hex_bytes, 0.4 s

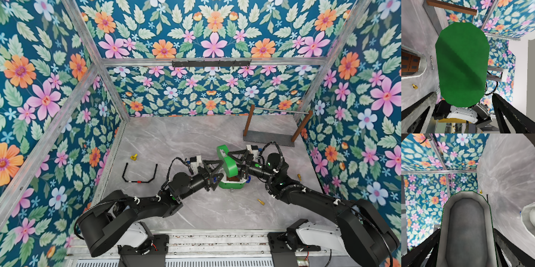R 121 671 393, -88 12 46, 9 99 -10, 82. L 77 666 347, 87 -3 50, -9 -99 10, 92. Camera 888, -1 78 63, 100 1 0

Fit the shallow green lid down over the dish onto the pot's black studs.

7F380B80780E7EF8019057FE8057E3800800800021
